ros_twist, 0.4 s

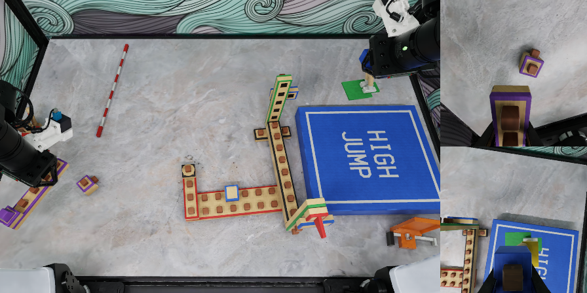R 396 -280 273, 48 9 -87, 16 -99 -1, 29. L 231 374 115, -4 0 -100, -44 -90 2, 31. Camera -3 7 717, 45 0 -89, 0 -100 0

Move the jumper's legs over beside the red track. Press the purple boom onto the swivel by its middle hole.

right_twist: {linear: {x: -0.049, y: 0.085, z: 0.063}, angular: {x: 0.02, y: 0.00, z: 0.25}}
right_gripper: {position: 0.015}
left_twist: {linear: {x: -0.010, y: -0.026, z: -0.046}, angular: {x: -0.01, y: -0.01, z: -0.35}}
left_gripper: {position: 0.018}
